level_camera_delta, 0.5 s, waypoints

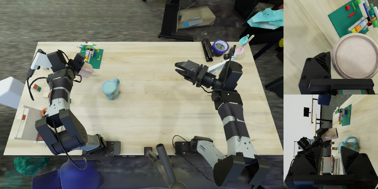R 163 582 353, -79 21 58, 29 95 6, 39. L -360 712 433, -15 74 65, 56 -48 68, 89. Camera 863, 0 93 36, 100 0 0

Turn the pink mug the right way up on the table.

R473452508485479525496 L664431496533534445481
